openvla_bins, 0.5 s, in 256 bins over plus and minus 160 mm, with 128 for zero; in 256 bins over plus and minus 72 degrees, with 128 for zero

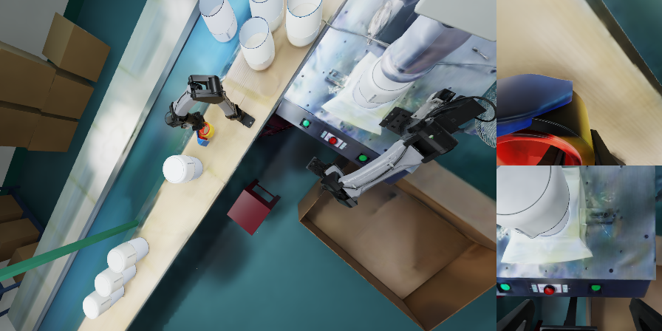R 543 -149 564, 49 -37 79, 79 57 -22, 92. L -282 -263 1028, 29 -2 96, -18 -98 3, 24. Camera 969, -28 2 -96

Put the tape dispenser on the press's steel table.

128 128 128 128 128 128 255 127 54 82 139 128 168 23
